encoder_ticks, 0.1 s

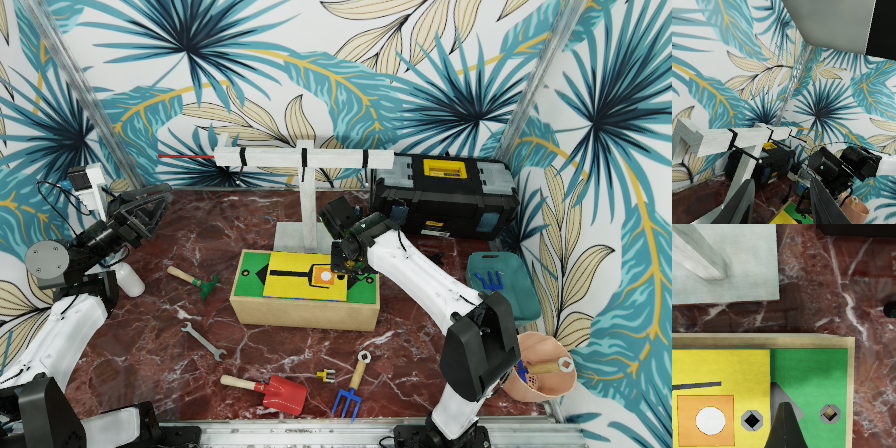R joints 35 98 87 -61 14 35, 342 -120 177, 38 -2 -92, -5 -100 0, 0. L joints 14 71 46 66 61 -60, 330 227 424, 56 -77 30, -81 -44 38, 43. Camera -108 -64 896, 62 -2 -78, 0 -100 2
2443,3158,3042,1358,2212,2445,0,2202,2853,2567,2794,2744,1368,43

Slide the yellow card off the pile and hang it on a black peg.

2449,3157,3042,1379,2231,2450,0,2202,2853,2567,2794,2744,1368,44
